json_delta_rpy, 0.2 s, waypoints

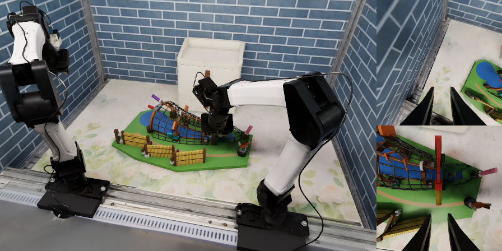R 242 -108 120, 45 6 -89, 17 -98 2, 29. L 262 445 290, 54 19 -82, 34 -94 1, 31. Camera -467 -153 704, 77 15 -62, 20 -98 0

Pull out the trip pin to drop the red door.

{"right": {"position": {"x": 8.0, "y": 2.0, "z": 6.8}, "rotation": {"roll": 1.2, "pitch": -2.7, "yaw": -1.0}}, "left": {"position": {"x": 0.0, "y": 0.0, "z": -0.1}}}
